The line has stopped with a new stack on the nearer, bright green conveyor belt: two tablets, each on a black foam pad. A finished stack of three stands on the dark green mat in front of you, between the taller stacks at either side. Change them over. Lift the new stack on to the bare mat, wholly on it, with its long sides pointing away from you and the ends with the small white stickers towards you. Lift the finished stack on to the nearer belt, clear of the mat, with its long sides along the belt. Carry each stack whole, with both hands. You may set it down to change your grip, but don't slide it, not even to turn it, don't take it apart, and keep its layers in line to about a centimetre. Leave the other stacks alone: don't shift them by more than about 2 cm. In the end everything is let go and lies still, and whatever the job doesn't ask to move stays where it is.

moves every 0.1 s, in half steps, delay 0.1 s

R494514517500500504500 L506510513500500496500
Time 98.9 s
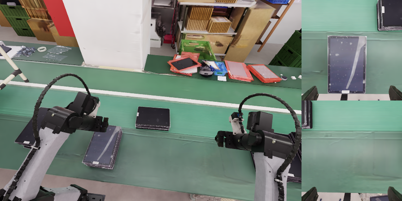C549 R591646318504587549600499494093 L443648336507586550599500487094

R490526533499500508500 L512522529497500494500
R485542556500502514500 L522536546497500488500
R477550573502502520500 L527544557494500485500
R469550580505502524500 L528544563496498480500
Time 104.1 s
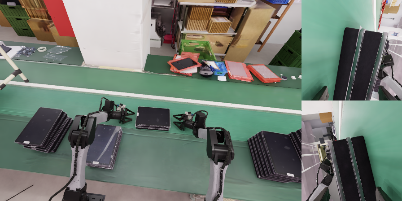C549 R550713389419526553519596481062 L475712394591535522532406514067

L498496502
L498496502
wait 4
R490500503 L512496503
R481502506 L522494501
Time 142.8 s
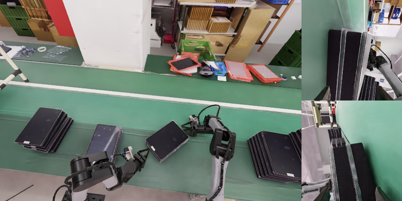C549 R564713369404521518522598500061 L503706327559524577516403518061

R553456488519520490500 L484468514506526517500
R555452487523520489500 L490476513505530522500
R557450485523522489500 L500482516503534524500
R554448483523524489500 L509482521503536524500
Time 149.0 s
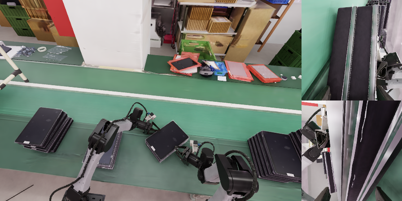C549 R547712332428530563532594491061 L520711363595522478518404481061

R495510507 L501484510506494501500
R497508506 L501484510506496501500
R498504502 L501484510506496499500
L501484508
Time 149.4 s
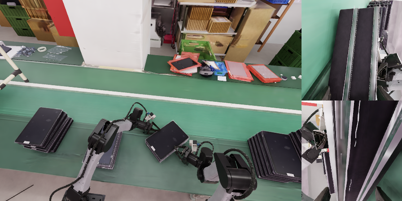C549 R546713332428531562531594490061 L520711363595524480520404481061

L500486504
L500490502
hold
hold
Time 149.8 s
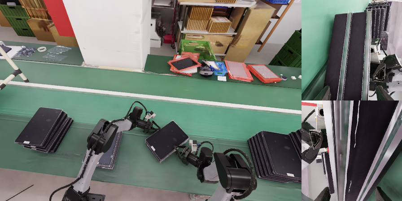C549 R546713332428531562531594490061 L520709364595524481520404479061

hold
R498500504 L502504496
R495500509 L505502491
R493500511 L507502489
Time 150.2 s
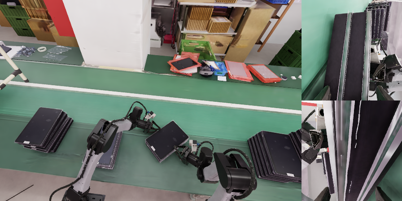C549 R546713333428531562532594490061 L520709364595524482520404479061

R493500509 L509500489
R495502507 L511496493
R495502507 L509494495
R500500500 L500500500500500500500
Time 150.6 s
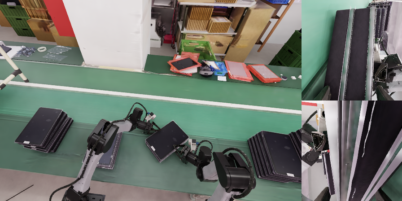C549 R545713334428530562531594490061 L521710363595524482520404480061

L500500500
R500500498
R502498498
R503498496
R505498495
R505498493
R507496491
R507496491
R505496491 L504496498
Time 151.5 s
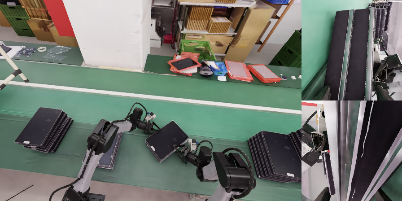C549 R545712334428530562531594490061 L521710363595524482520404480061

R503498492 L505494495
R503498492 L509494493
R503498492 L511494491
R503500492 L511494489
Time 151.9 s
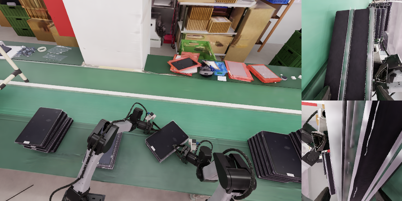C549 R545712333428531562532594490061 L521710363595524482520404480061

R501502494 L512494486
R500502496 L514494484
L516496480
L517496478
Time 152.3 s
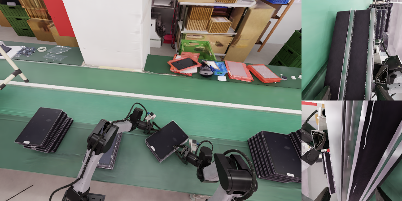C549 R546712333428531562532594490061 L521710363595524483521404480061

L519496476
L500500500500500500500
hold
hold
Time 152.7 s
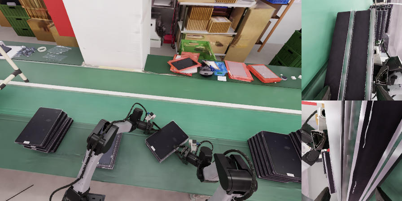C549 R546712333428531562532594490061 L521710363596525484522404480061

hold
R497494512506500501500 L510498479496510497500
R494488521510500501500 L514496462491518495500
R495488523512500501500 L514496462491520495500
R499492522510500501495 L515496458491520493500
R498494520508500501495 L518498451489520491500
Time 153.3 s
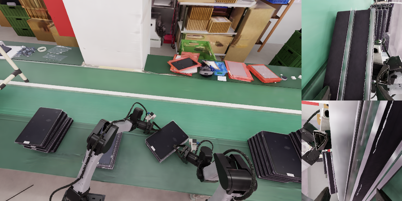C549 R546711334428529563532595493059 L521710363595526483522405480062

R500492518508500501491 L517498454489520491500
R500490516508500501492 L517498454489520491500
R500488516508500501491 L517498454489518491500
R500486514510500501493 L517500454489518491500
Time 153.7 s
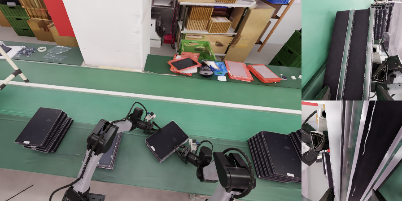C549 R546713334428530563532594491049 L521710363595526483522405480062

R498484514510500501491 L517500454489518491500
R498480514512498501493 L517498456489518491500
R498480514512498501494 L515498456489518491500
R498480514512498501495 L515498456489518491500
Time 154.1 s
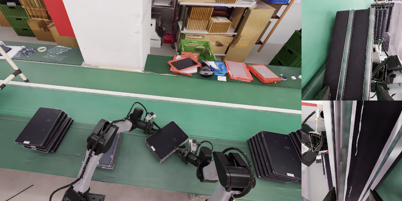C549 R546713334428531563532594490044 L521710363595526483522405480062

R498480514512498501495 L515498456489518491500
R498482514512498501506 L515498458489518491500
R497482512510498501500 L514498462491516493500
R499486510508500501500 L511498471493514493500
R499488508506500501500 L507500477495512493500
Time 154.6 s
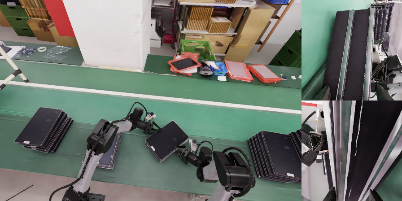C549 R546713334428530563532594490044 L521710363595526483522405480062

R499490506504500502500 L506500481495510495500
R499490506 L506498481495510495500
R498492504502500500500 L505498487497508494500
R500494502 L503500492499506494500
R500496500498500500500 L500500498499504494500
R500498498 L498500502502504496500
L500498500502504496500
L500500500501504494500
L500500500501504494500
L500500500501504494500
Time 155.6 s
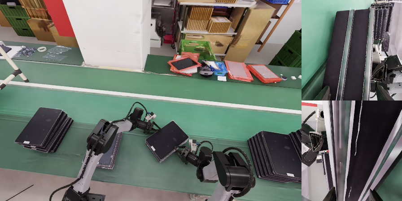C549 R546713334428530563531594490044 L521710363595526482522405480062

R498488502504498502500 L502490502502502496500
R497478506510498501500 L504482502504502498500
R497478506510498501500 L504482502
R497478506510498501500 L504484502
R497478506510498501500 L502484502
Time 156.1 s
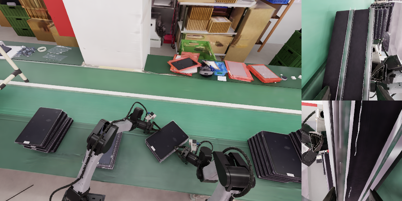C549 R546713334428530563531594490044 L521710363595526482522405480062

R497478506510498501500 L502484502
R497478506510498501500 L504484502
R499480506510498501500 L502484502
R499480506510498501500 L502486502
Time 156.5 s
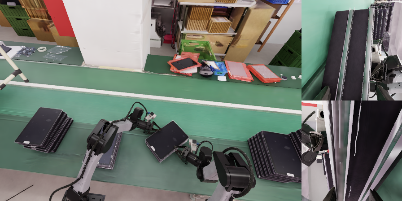C549 R546713334428530563531594490044 L521709363595526482522405480062

R497480506512498501500 L502486502
R499480506512498501500 L502488502
R499482506512498501500 L502488502
R499482506512496501500 L502488502
R499482506512496501500 L502490502
R497482508512498501500 L503496494500502498500
R497484508512498499500 L505502489498502498500
R497484508512498499500 L506506485496504498500
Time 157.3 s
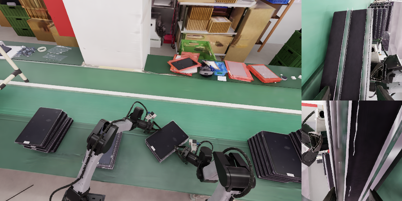C549 R546713334428530563531595490044 L521709363595526482522405479062

R497486510512498499500 L506508481494504499500
R499484510512498499500 L506508481494504499500
R497484510512498499500 L506508481494504499500
R497486510512498499500 L506508483494504499500
R497486510512498499500 L506508481494504499500
R499486508512498499500 L506508483496504500500
R499486510512498499500 L506508483496504498500
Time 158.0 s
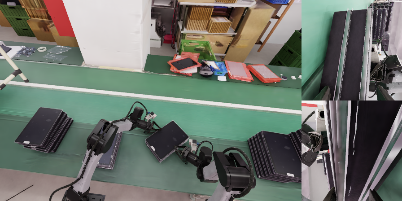C549 R546713334428530563531595490044 L521709363595526482522405480062

R497486510512498499500 L506508483496504500500
R497486510512498499500 L504508483496504500500
R499490506508498499500 L503508488
R498496502504500500500 L501508492498502500500
R500500500500500498500 L500508498500500500500
R500502500 L500508498
L500508496
L500508496
L500508496
L500508498
L500508496
L500508496
L500508496
L500510496
L500510498
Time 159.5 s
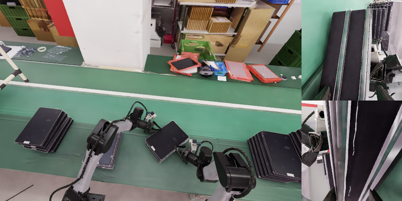C549 R546713334428530563531595489044 L521709363595525482521405479062

R501504506500502498500 L502512480490504503500
R503504510498504498500 L506514467486508502500
R503506512498506498500 L507514457482510502500
R504506516496508498500 L508516449478512503500
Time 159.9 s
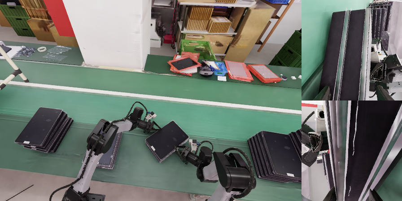C549 R546713334428530563531595489044 L521709363595524482520405478062

R506508517496508498500 L509516444474514503500
R504506520498508498500 L511516440474516503500
R504504520500508498500 L514516434472518503500
R505502522500508498500 L516514430470518504500
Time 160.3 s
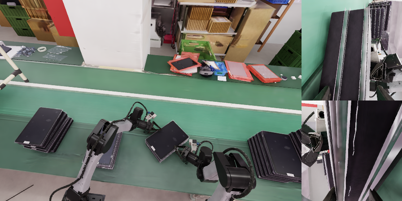C549 R546713334428530563531595489044 L521709363595524482520405478062

R503500524502508498500 L517514423470520504500
R503498526502508498500 L518514419468522502500
R503498526502510498500 L519514421468522502500
R503498526502508498500 L519514421468522504500
R503498526502508498500 L519514421468522504500
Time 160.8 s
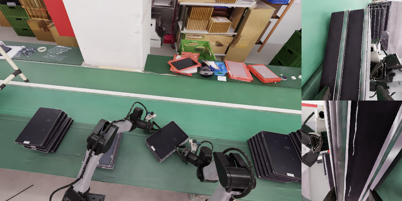C549 R546713334428530563531595489044 L521709363595524482520405478062

R503498526502508498500 L519514421468522504500
R503498526502508498500 L519514421468522504500
R503498526502508498500 L519514421468522504500
R503498526502510498500 L519512421468522504500
R503498526502508498500 L519514421468522504500
R497474527512504501490 L521476425477526495500
R491452527521498504490 L522440431486530486500
R491450527518500502490 L522438429484530486500
R491450527516500502490 L522436429482530488500
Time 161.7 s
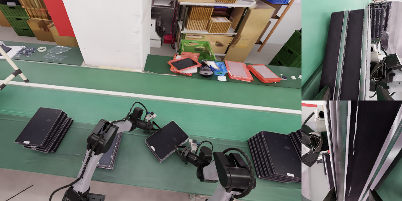C549 R546713334428531563531595489043 L521709363595524482520405478062

R493446527516500502490 L522430429482530488500
R493444527519498504490 L522424431482530488500
R493440527519498504490 L524418433486528486500
R491438527521498504490 L525412437488528483500
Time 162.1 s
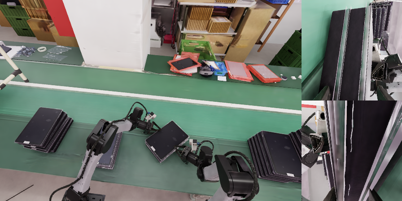C549 R546711333429532563531594488043 L521709362595525481521404481062

R491438529521498504490 L527408436492528481500
R491440529521496504490 L527408438492528481500
R489444529521496504490 L525412439492528483500
R489446529521496504490 L525416437492530483500
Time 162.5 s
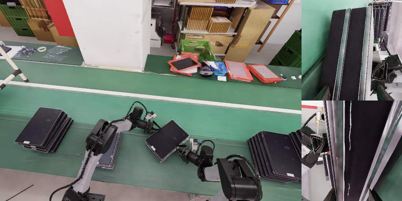C549 R546709333430532563531594488043 L521707362595525481521404481062

R489448527521496504490 L527416436492530483500
R489448529521496504490 L527416438492530481500
R489448529523496503490 L527414440494528481500
R489448529523496503490 L527414440496528480500
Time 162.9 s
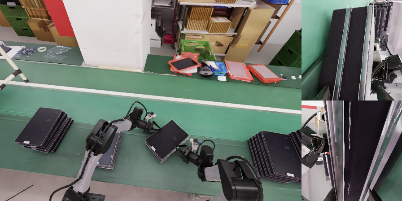C549 R546709333430532563531594487043 L521707362595525481522404482062

R489448529523496503490 L527414440496528480500
R489448529523496503490 L527414440496528480500
R489448529523496503490 L527414440496528480500
R489448529523496503490 L527414440496528480500
R487448526523496503490 L520416435497530478500
R483448522521498504490 L516418432499530478500
R479450511519496504490 L511412428503528475500
R476454501517492504490 L507408425505528475500
R472454487519482504490 L507406421505526477500
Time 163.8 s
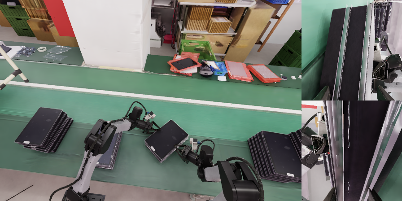C549 R545707333429532563532594489042 L519706360595525482521404480062

R471456473519472504504 L509404422504524479500
R477458477519468504500 L513408424502522482500
R484458482517466504500 L519410427502520484500
R488464483513464507490 L524416433502518486500
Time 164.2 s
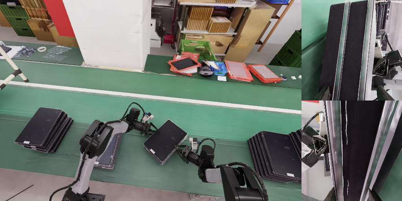C549 R545705331426530561534594494042 L516703356595524482521404480063

R486468484509464509504 L525422439504516485500
R486472482505464511500 L526424445506516485500
R485474478503466512500 L528426448506516485500
R485480476500466514500 L530426450506516485500
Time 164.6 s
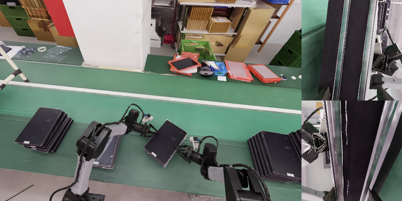C549 R547703330421529553534594499042 L515701352595525483522404482063

R483484474496466517500 L529426454508514483500
R483490472492466519500 L529424456508514483500
R480496470488468522500 L529424460510514483500
R478498468487470522500 L530424464512514482500
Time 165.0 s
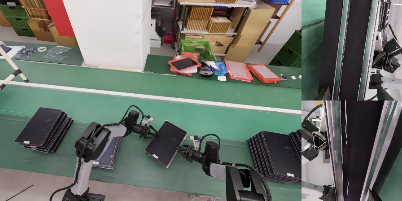C549 R548703330418530549535594502042 L515701350595525484523404484063

R478498464485470524500 L530424464512514482500
R477496462483470526500 L530420464514514482500
R479492462483468530500 L532416466516514480500
R479488462484470532500 L533414470518514480500
